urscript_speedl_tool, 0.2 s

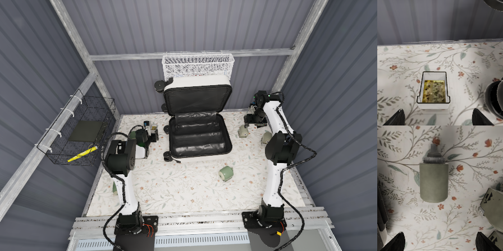R 371 727 604, -1 99 16, 100 1 0, 74. L -260 816 649, 8 34 94, 100 -3 -7, 71. Camera 873, -1 76 65, 100 2 0

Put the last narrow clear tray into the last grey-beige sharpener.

speedl(in_tool([0.010, -0.018, 0.035, 0.00, 0.02, 0.00]), a=5) # right
rq_move(52) # right
speedl(in_tool([-0.002, 0.000, 0.000, 0.00, 0.00, 0.00]), a=5) # left
rq_move(60) # left
